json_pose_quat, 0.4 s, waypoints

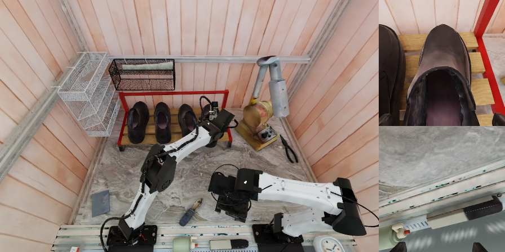R 48 -80 131, -16 8 -98, -38 -93 -1, 60. L 471 -53 189, 82 -3 -57, -2 -100 2, 91. Camera -120 78 871, 64 -2 -77, -1 -100 1
{"right": {"position": [0.048, -0.080, 0.131], "rotation": [0.022, -0.978, 0.190, 0.086], "gripper": 0.060}, "left": {"position": [0.471, -0.053, 0.189], "rotation": [0.014, 0.887, -0.006, 0.462], "gripper": 0.091}}

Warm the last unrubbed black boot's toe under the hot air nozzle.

{"left": {"position": [0.468, -0.051, 0.182], "rotation": [0.003, 0.891, -0.009, 0.454], "gripper": 0.033}}
